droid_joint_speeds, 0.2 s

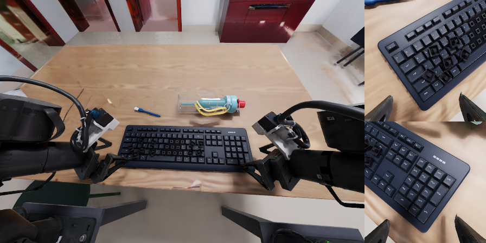R joints 16 58 24 -31 -17 -13, 195 -198 52, 32 41 -86, 58 -80 -17, 86. L joints -19 55 24 -31 16 10, 191 197 54, 33 -40 -85, -56 -81 17, 87. Camera 104 -13 388, 51 6 -86, 6 -100 -3

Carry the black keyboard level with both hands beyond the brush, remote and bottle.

[0.02, 0.06, -0.05, 0.11, 0.01, 0.02, 0.07, -0.02, 0.06, -0.04, 0.10, -0.01, -0.02, 0.06]
